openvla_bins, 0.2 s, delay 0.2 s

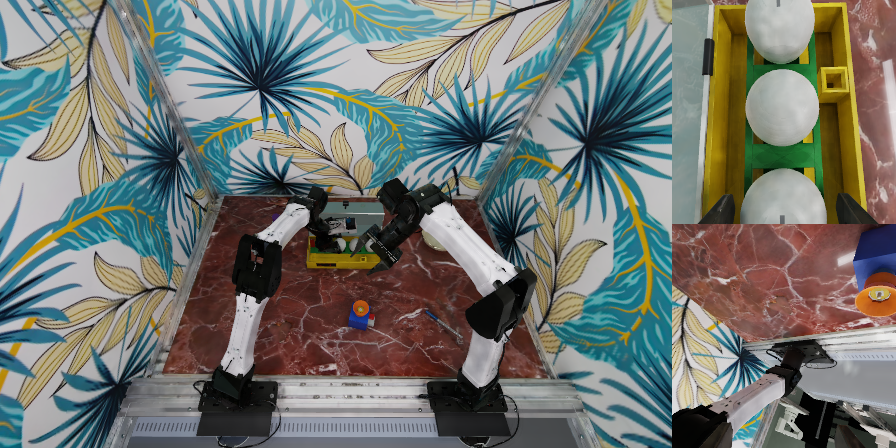R 69 100 727, -62 65 45, 68 73 -12, 58. L 11 70 980, 57 51 64, -2 79 -61, 58. Camera 889, 1 -62 -78

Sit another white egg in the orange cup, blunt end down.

128 128 128 128 128 128 161 128 128 128 128 128 128 161
